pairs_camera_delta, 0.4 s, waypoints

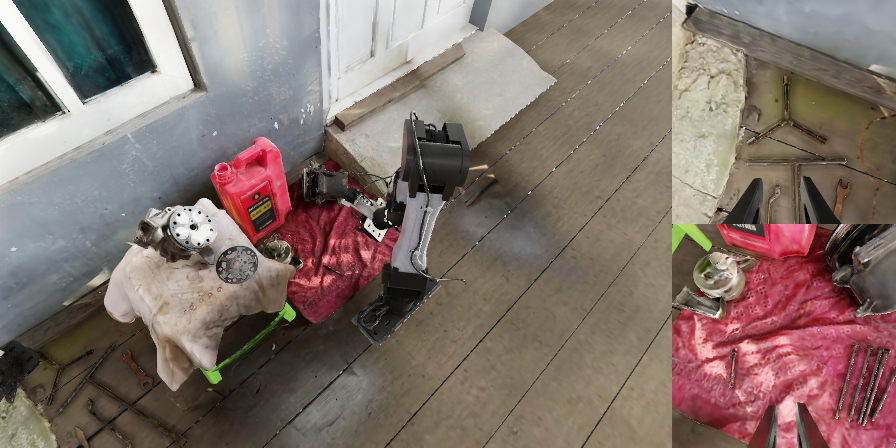R 65 4 1008, -55 19 81, 46 -74 48, 15. L -688 313 791, -42 27 87, 47 -75 46, 29. Camera 1014, -1 -52 -85

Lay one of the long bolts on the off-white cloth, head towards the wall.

R: position x=+48 y=+3 z=+121 rotation rx=+7.6 ry=+3.9 rz=+21.7 grip=-1 | L: position x=+0 y=+0 z=+0 rotation rx=+0.0 ry=-0.1 rz=-0.1 grip=+1
